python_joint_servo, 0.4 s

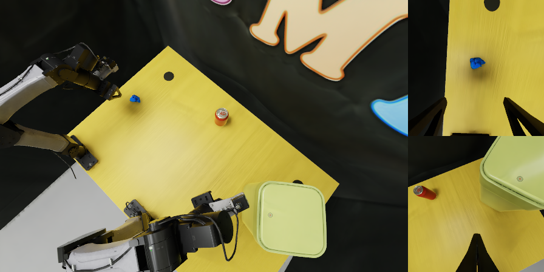R joints -32 85 106 -75 -5 -7, 304 -400 333, 55 -23 -81, -40 -92 -1, 0. L joints 5 87 79 -65 3 -3, 327 254 176, 29 -2 -96, 12 -99 6, 92. Camera 313 -319 898, 18 17 -97, 67 -74 0
right.servo_j([-0.555, 1.479, 1.856, -1.311, -0.083, -0.117])
right.gripper.move(0.000)
left.servo_j([0.092, 1.515, 1.373, -1.129, 0.059, -0.050])
left.gripper.move(0.092)

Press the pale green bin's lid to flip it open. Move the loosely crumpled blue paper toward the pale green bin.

right.servo_j([-0.675, 1.760, 2.097, -1.135, -0.002, -0.012])
left.servo_j([0.046, 1.791, 1.327, -0.869, 0.020, -0.276])
